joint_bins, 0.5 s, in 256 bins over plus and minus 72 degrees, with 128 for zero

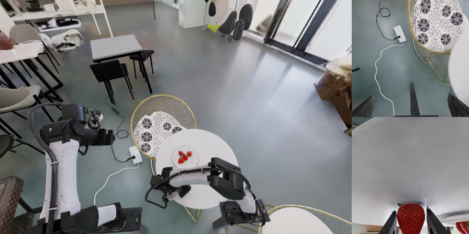R joints 74 122 83 -71 21 -46, 142 -26 18, 25 -38 -89, 83 55 0, 36. L joints 11 76 98 -84 7 10, 271 349 307, 48 -1 -88, 0 -100 1, 92. Camera -103 32 837, 68 -3 -74, -5 -100 -1

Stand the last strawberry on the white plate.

129 120 134 119 127 129 69 128 128 128 128 128 128 255
